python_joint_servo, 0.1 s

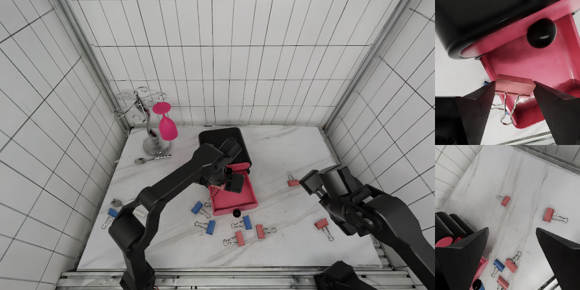R joints 27 55 64 -71 22 73, 214 -265 235, 56 -13 -82, -68 -64 -36, 67. L joints -40 106 94 -67 -4 -26, 305 58 148, 20 -6 -98, -25 -97 1, 48. Camera -41 58 802, 64 0 -77, 0 -100 0
right.servo_j([0.467, 0.961, 1.124, -1.242, 0.376, 1.283])
right.gripper.move(0.067)
left.servo_j([-0.707, 1.858, 1.643, -1.167, -0.077, -0.446])
left.gripper.move(0.048)

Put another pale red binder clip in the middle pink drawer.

right.gripper.move(0.068)
left.servo_j([-0.793, 1.913, 1.683, -1.151, -0.090, -0.446])
left.gripper.move(0.036)
